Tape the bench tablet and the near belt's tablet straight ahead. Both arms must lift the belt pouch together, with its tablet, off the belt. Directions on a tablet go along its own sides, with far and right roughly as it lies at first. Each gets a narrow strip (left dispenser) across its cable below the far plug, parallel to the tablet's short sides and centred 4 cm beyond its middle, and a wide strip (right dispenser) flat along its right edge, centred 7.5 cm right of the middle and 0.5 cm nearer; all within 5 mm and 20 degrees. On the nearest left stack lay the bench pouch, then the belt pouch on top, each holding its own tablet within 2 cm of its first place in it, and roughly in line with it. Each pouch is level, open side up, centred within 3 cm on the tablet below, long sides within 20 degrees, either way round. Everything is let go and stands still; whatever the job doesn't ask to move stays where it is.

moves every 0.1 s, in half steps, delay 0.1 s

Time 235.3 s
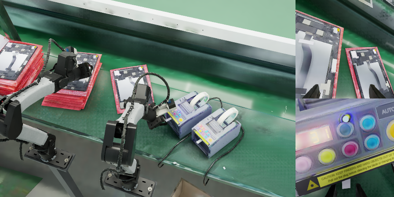C554 R516779421561577517528499404026 L426756479527559576593463496065

R502500498500496502495
R500500500500496502495
R498500502500498502495
R498500502502498502495
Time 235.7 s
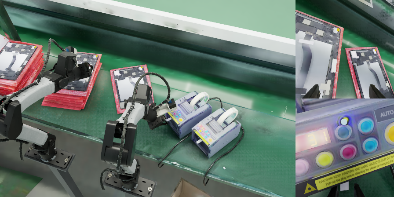C554 R517779421562577516528498404021 L426756479527559576593463496065

R498500502502498502495
R498500502502498502495
R498500502502498502495
R498500502502498502495
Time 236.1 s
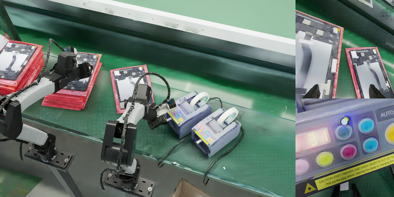C554 R517779421562577516528498404015 L426756479527559576593463496065

R498500502502498502495
R497500504504498503495
R498500502504500503495
R498500502504500503495
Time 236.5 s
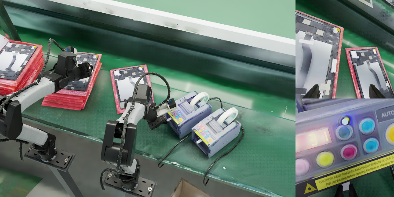C554 R517779421561577516529497404009 L426756479527559576593463496065

R498500502502500500495
R498500502502500500495
R494502491497500504508
R492506480491500504500
R490506478491500506500
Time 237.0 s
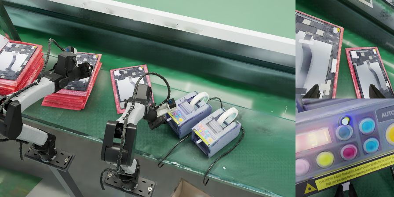C554 R517779421561577517529498404009 L426756479527559576593463496065

R489506475491498506500
R485508476490498508500
R482508478492498511500
R481508484496498511500
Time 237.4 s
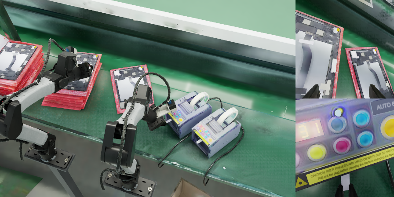C554 R516780419559579514530495405009 L426756479527559576593463496065

R481508486498496512500
R478508489497496514500
R478510489499496514500
R482510490498498512500
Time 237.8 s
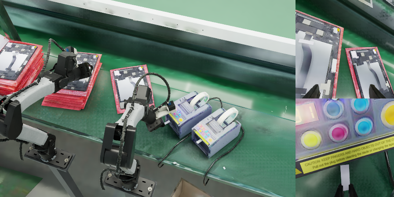C554 R514780417555582514531495405009 L426756479527559576593463496065

R487506493498498508500
R491504494
R495502495
R495502495
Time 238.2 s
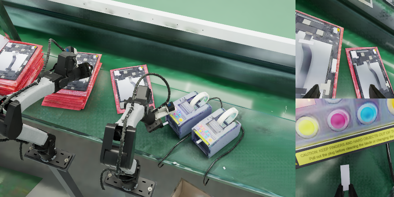C554 R512781417552584514532495406009 L426756479527559576593463496065

R497500495
R497500495
R497500495
R497500495
R497500495
R497500495
R496500497
R498502498
R498504498
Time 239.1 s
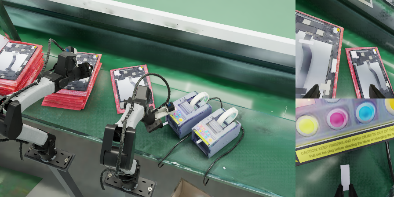C554 R512781417551585514533496406009 L426756479527559576593463496065

R498504498
R498504498
R473508513503506505500
R447510528506512511500
R428514540509518516500
R433512557511516517500
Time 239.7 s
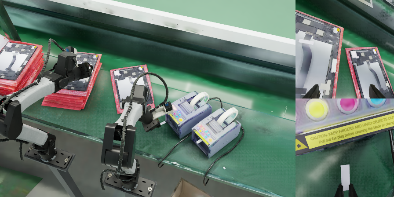C554 R508781419549586514532497405009 L426756479527559576593463496065

R443510566509514516500
R450508573507510514500
R464508554506506511500
R466510554504506511500
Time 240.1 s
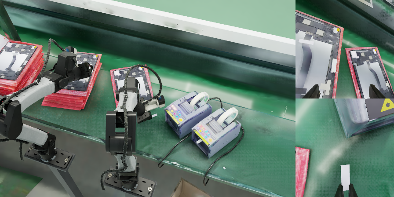C554 R499782430544588516529504404009 L426756479527559576593463496065

R466510562504506511500
R461510580504504511500
R456514583503504513500
R457516581503504513500
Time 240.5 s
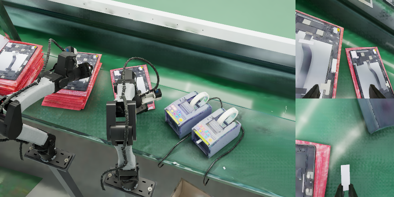C554 R494782441539590518527507404009 L426756479527559576593463496065

R459514579503504513500
R457516577501504513500
R455516576501506515500
R456518573499506514500
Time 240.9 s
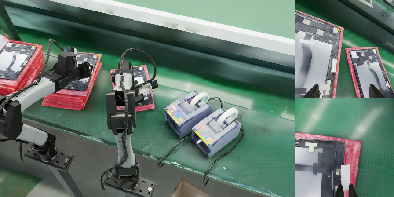C554 R489783455534591522526513404009 L426756479527559576593463496065

R457522571499506514500
R455524570497504514500
R455524566497504514500
R455524568497504514500
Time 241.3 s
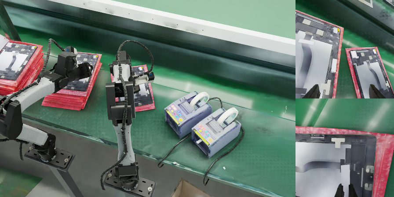C554 R483783468528593524524517404009 L426756479527559576593463496065

R455526568498504512500
R455526568498504512500
R458530563498504510500
R465530552498504510500
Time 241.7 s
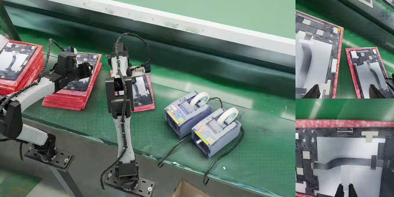C554 R478784482523594526522521405009 L426756479527559576593463496065

R471530541498504508500
R475530534497504505500
R476530528497502504500
R478530518
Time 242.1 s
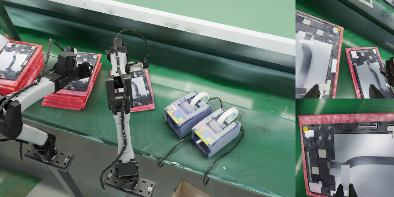C554 R475784490520594529520525405009 L426756479527559576593463496065

R482536508
R486540507
R488542508
R488544508496500501500
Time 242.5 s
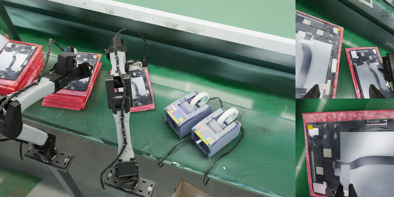C554 R474785493520594529520525405009 L426756479527559576593463496065

R488544508
R488540508
R489540506
R489538504
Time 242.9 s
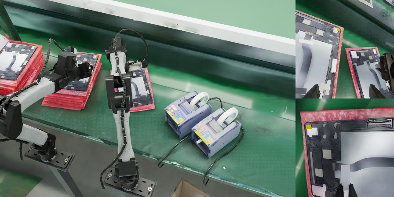C554 R474787493520594529520525405009 L426756479527559576593463496065

R489536502
R489534502
R490534500
R490534500
R490534500
R490534500
R490534500
R490534500
R490534500
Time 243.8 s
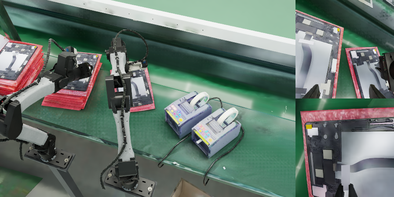C554 R474788494520594529520525405009 L426756479527559576593463496065

R490530500
R492518500
R496506501
hold
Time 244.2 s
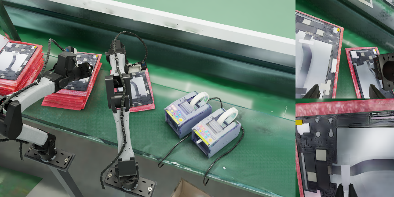C554 R473792494520594527520523405008 L426756479527559576593463496065

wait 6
R498504502
R496510501
R494514501
R494520501
